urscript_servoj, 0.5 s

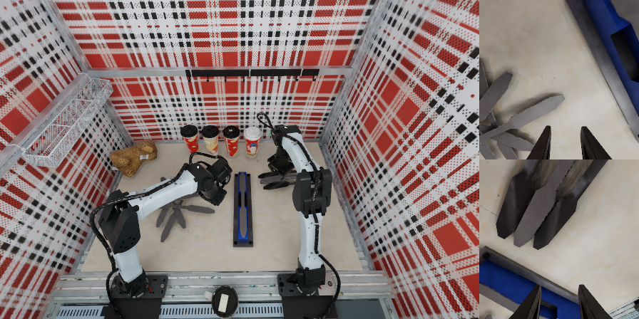R joints 8 125 120 -88 -1 57, 406 -241 132, -6 1 -100, -75 -66 4, 37. L joints -45 107 89 -60 -9 -12, 300 36 124, 26 -6 -96, -52 -85 -9, 29. Camera -131 -67 883, 64 0 -76, -1 -100 -1
servoj([0.1440, 2.1900, 2.0961, -1.5274, -0.0143, 1.0022]) # right
rq_move(151) # right
servoj([-0.7904, 1.8638, 1.5612, -1.0412, -0.1505, -0.2145]) # left
rq_move(175) # left

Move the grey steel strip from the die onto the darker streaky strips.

servoj([0.3499, 2.0558, 1.9134, -1.4516, -0.0029, 0.7973]) # right
rq_move(149) # right
servoj([-0.5699, 1.6717, 1.3338, -0.9690, 0.0397, 0.4869]) # left
rq_move(176) # left
